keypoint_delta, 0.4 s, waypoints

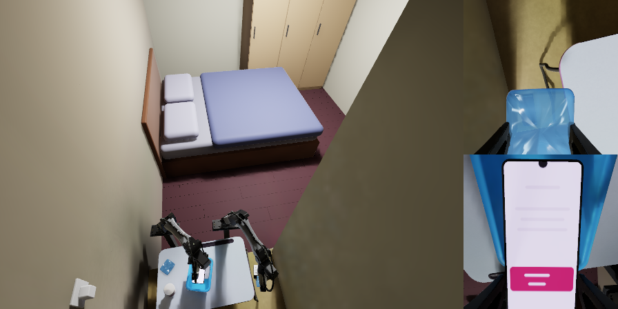R -198 1431 397, 4 100 -2, -100 4 7, 74. L 182 1500 322, 0 95 -30, -100 2 5, 58. Camera 1604, 0 74 67, 100 0 0

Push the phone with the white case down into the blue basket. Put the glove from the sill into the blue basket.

R506532491478503504514499499 L500503500506500501493501501
